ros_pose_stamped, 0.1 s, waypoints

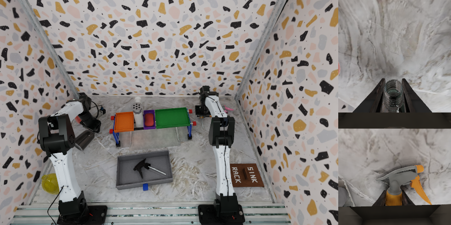R 561 -292 15, 23 -1 -97, -1 -100 1, 30. L 446 367 25, 7 -3 -100, -47 -88 0, 32. Camera -128 -58 873, 64 -2 -77, -1 -100 1
right_pose: {position: {x: 0.5614, y: -0.2918, z: 0.0145}, orientation: {x: 0.993, y: -0.004, z: 0.116, w: 0.003}}
right_gripper: {position: 0.0305}
left_pose: {position: {x: 0.4455, y: 0.3670, z: 0.0250}, orientation: {x: 0.970, y: -0.242, z: 0.036, w: 0.008}}
left_gripper: {position: 0.0322}

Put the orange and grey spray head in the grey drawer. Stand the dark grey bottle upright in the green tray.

right_pose: {position: {x: 0.5520, y: -0.2926, z: 0.0676}, orientation: {x: 0.993, y: -0.002, z: 0.118, w: 0.002}}
right_gripper: {position: 0.0000}
left_pose: {position: {x: 0.4444, y: 0.3670, z: 0.0666}, orientation: {x: 0.969, y: -0.246, z: 0.032, w: 0.011}}
left_gripper: {position: 0.0142}
